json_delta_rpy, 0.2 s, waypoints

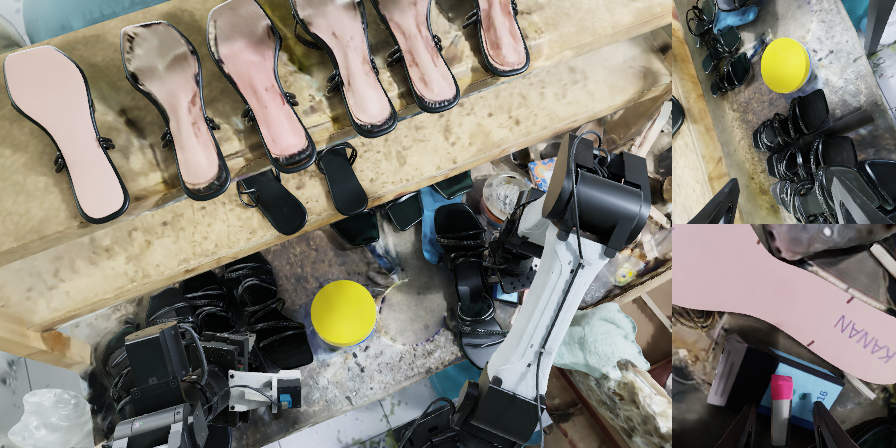R 196 -437 44, -7 -20 -98, -98 21 2, 43. L 208 73 289, 28 -49 -82, -79 37 -49, 68. Camera 60 4 1056, 35 -16 -92, -41 -91 0

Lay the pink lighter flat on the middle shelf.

{"right": {"position": {"x": 0.1, "y": -5.6, "z": 0.4}, "rotation": {"roll": -0.8, "pitch": 0.2, "yaw": -1.0}, "grip": 0.46}, "left": {"grip": 0.73}}
